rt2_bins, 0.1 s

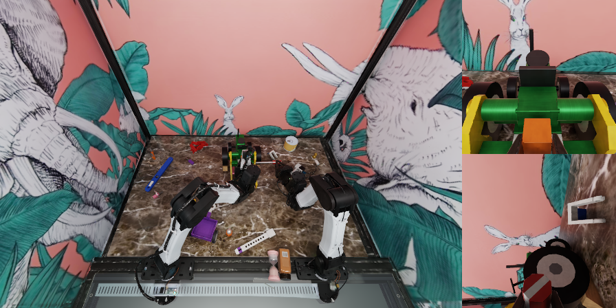R 470 -189 91, 96 26 -9, -9 -1 -100, 18. L 453 -6 135, 98 4 -20, 4 -100 0, 22. Camera -118 71 880, 63 -2 -77, 0 -100 2

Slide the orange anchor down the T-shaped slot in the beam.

0 128 128 128 128 128 128 255 128 128 128 128 128 128 255
